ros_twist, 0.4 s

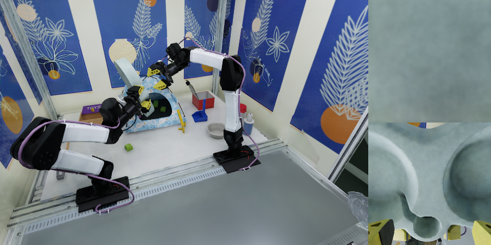R 299 13 329, -12 92 -37, 10 -36 -93, 65. L 213 63 309, 58 -75 30, -9 31 95, 62. Camera -586 180 670, 78 -30 -55, -35 -94 0

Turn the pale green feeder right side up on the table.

right_twist: {linear: {x: 0.001, y: 0.000, z: 0.000}, angular: {x: 0.01, y: 0.00, z: 0.00}}
right_gripper: {position: 0.065}
left_twist: {linear: {x: 0.001, y: -0.001, z: -0.002}, angular: {x: 0.02, y: 0.00, z: 0.00}}
left_gripper: {position: 0.021}
